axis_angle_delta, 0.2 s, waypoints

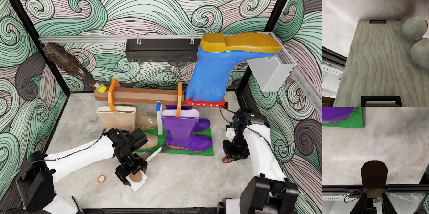R 201 -344 155, -7 1 -100, -1 -100 -1, 22. L 139 58 110, -25 -22 -94, 67 -74 0, 71. Camera -127 -56 888, 64 1 -77, 0 -100 -1

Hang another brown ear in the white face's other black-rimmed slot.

right position: 0.0 0.0 0.0; rotation: -0.34 -0.94 -0.04 0.1; gripper: 1.7
left position: 0.0 0.0 0.0; rotation: -0.14 -0.17 0.98 0.2; gripper: 6.5
